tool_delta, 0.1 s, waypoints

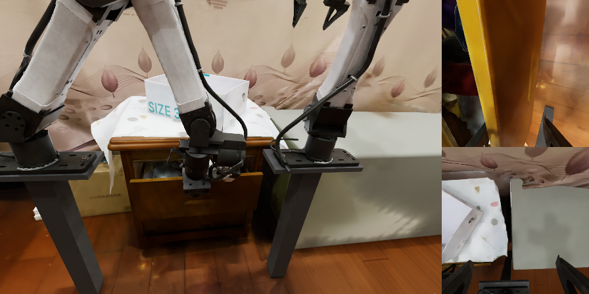R 262 -33 718, -5 88 46, 99 0 11, 92. L -51 385 465, -9 90 43, 16 44 -88, 55. Camera 523, 3 49 87, 100 -6 0

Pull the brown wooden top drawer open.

R500500500 L497563469471499500499
